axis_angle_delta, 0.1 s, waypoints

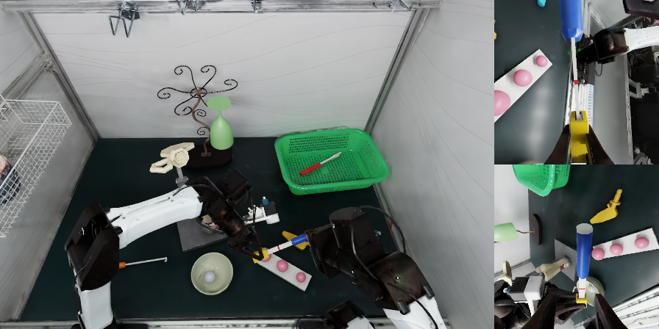R 163 -222 239, 61 31 -73, -66 -32 -68, 41. L 161 -96 170, -50 -63 -59, -71 -9 70, 16. Camera -140 -65 878, 65 0 -76, -1 -100 0

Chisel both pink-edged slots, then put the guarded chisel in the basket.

right position: -0.5 0.0 -0.3; rotation: -0.44 0.21 0.87 1.8; gripper: 4.0
left position: -0.4 0.0 0.8; rotation: -0.37 0.91 -0.16 1.7; gripper: 0.1
